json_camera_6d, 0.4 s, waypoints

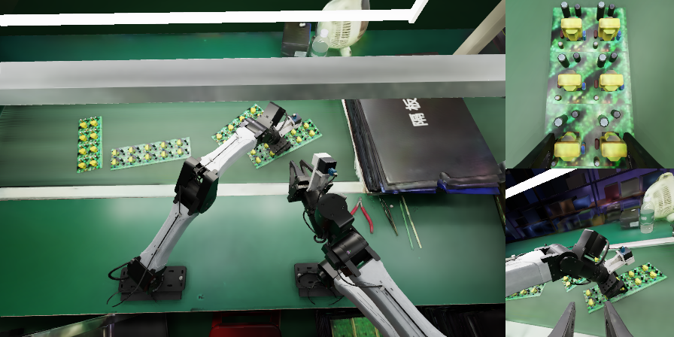R 118 -9 660, -28 -80 54, 93 -9 35, 29. L 116 -104 959, 50 7 86, 48 81 -34, 66. Camera 859, 0 -40 -92
{"right": {"position": [0.118, -0.009, 0.660], "rotation": [0.233, -0.599, -0.766, 0.933, -0.086, 0.350], "gripper": 0.029}, "left": {"position": [0.116, -0.104, 0.959], "rotation": [0.719, -0.588, -0.371, 0.481, 0.806, -0.345], "gripper": 0.066}}

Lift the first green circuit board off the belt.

{"right": {"position": [0.118, -0.009, 0.660], "rotation": [0.291, -0.602, -0.743, 0.916, -0.048, 0.399], "gripper": 0.030}, "left": {"position": [0.113, -0.111, 0.935], "rotation": [0.718, -0.588, -0.372, 0.481, 0.806, -0.344], "gripper": 0.025}}
